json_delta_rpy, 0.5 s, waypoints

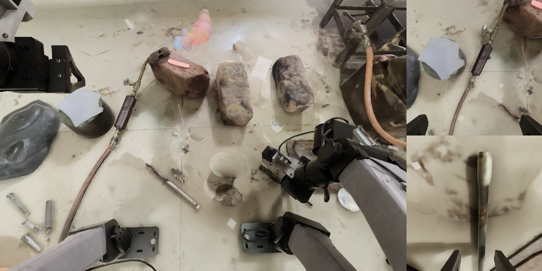R 133 -258 31, 0 0 -100, 72 -69 0, 36. L 281 256 304, 47 1 -89, 0 -100 -1, 92. Camera 54 1 555, 41 -3 -91, -3 -100 2

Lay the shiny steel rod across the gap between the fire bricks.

{"right": {"position": {"x": -0.5, "y": -1.9, "z": -22.9}, "rotation": {"roll": -0.4, "pitch": 0.8, "yaw": -0.4}, "grip": 0.37}, "left": {"position": {"x": -0.1, "y": -0.1, "z": 0.0}}}
